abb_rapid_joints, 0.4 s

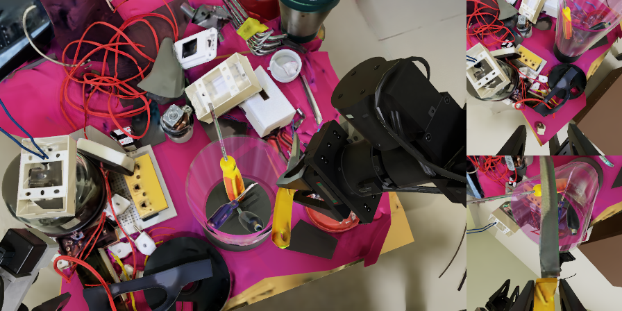R joints 46 106 132 -82 -16 97, 256 -53 340, 14 57 -81, -68 -53 -50, 27. L joints -27 67 95 -84 11 15, 200 255 335, 39 -40 -83, -71 -70 1, 44. Camera 142 48 863, 31 -7 -95, -21 -98 0
T_ROB_R: MoveAbsJ [46.0,106.5,131.9,-82.5,-16.3,96.8], vmax, fine, tool0;
T_ROB_R: g_MoveTo 27.1;
T_ROB_L: MoveAbsJ [-27.0,66.8,94.7,-84.5,11.3,14.9], vmax, fine, tool0;
T_ROB_L: g_MoveTo 44.5;

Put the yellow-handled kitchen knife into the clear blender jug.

T_ROB_R: MoveAbsJ [48.1,108.1,138.0,-84.9,-21.4,104.3], vmax, fine, tool0;
T_ROB_R: g_MoveTo 0.0;
T_ROB_L: g_MoveTo 45.0;
